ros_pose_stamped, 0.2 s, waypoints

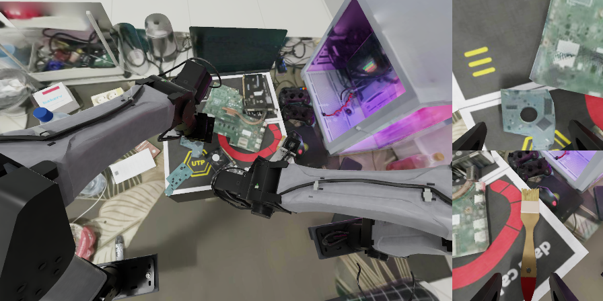R 209 -119 40, 50 -42 -75, -63 -78 2, 51. L 343 90 42, 22 -8 -97, -25 -97 2, 87. Camera 91 65 565, 33 -12 -94, -15 -99 7
right_pose: {position: {x: 0.2093, y: -0.1195, z: 0.0401}, orientation: {x: 0.883, y: -0.310, z: 0.329, w: 0.124}}
right_gripper: {position: 0.0509}
left_pose: {position: {x: 0.3434, y: 0.0895, z: 0.0422}, orientation: {x: 0.985, y: -0.126, z: 0.115, w: 0.026}}
left_gripper: {position: 0.0873}

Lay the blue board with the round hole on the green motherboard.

right_gripper: {position: 0.0503}
left_pose: {position: {x: 0.3391, y: 0.0891, z: 0.0204}, orientation: {x: 0.988, y: -0.127, z: 0.085, w: 0.013}}
left_gripper: {position: 0.0878}
